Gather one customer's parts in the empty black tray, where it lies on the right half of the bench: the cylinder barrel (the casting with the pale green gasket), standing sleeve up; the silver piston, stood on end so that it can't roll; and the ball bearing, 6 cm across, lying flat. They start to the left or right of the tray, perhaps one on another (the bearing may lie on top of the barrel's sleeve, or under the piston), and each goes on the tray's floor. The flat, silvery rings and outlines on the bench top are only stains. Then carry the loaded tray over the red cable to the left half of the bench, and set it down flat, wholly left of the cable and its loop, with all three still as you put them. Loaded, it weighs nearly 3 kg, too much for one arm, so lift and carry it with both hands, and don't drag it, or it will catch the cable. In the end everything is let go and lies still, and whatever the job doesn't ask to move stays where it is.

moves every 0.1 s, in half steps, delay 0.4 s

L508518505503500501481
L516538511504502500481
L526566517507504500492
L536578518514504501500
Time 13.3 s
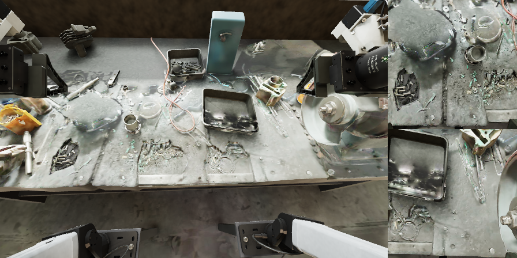C560 R570560310498589545600500504092 L426557304499588547600498506092

L545600520520506502500
L550616521524506502500
L550626521522506501500
L549630519521504499500
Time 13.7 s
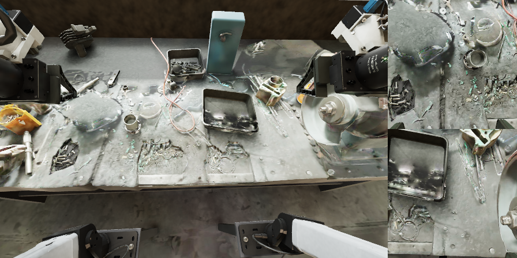C560 R570560310498589545600500504092 L429568309500586552600498503074

L543616516517504501500
L538604512513502499500
L528576511510500501500
L521566508
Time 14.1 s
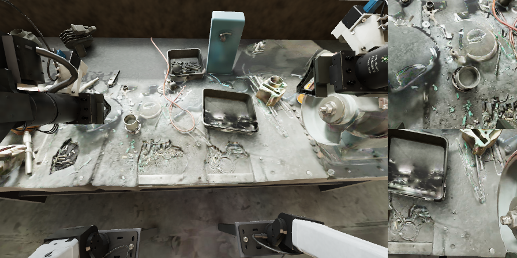C560 R570560310498589545600500504092 L438590315503576565600499497074

L511542503
L503518501
hold
hold
